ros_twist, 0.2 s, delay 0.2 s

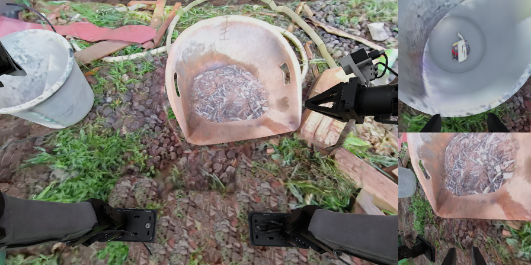R 284 -255 208, 33 65 -69, 0 -73 -69, 17. L 304 429 270, 31 17 -93, 55 -84 3, 49. Camera 55 4 598, 36 2 -93, 3 -100 -1

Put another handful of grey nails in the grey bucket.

right_twist: {linear: {x: 0.000, y: 0.000, z: 0.000}, angular: {x: 0.00, y: 0.00, z: 0.00}}
right_gripper: {position: 0.017}
left_twist: {linear: {x: 0.002, y: 0.000, z: -0.001}, angular: {x: 0.02, y: -0.01, z: -0.01}}
left_gripper: {position: 0.050}
